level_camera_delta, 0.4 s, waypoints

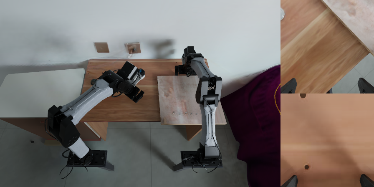R 289 891 663, -1 96 28, 100 1 -1, 94. L -45 719 420, 29 90 31, 73 -1 -68, 94. Camera 905, -2 87 49, 100 2 0

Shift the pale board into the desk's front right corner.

R499422504514500501501 L500500500500500500500
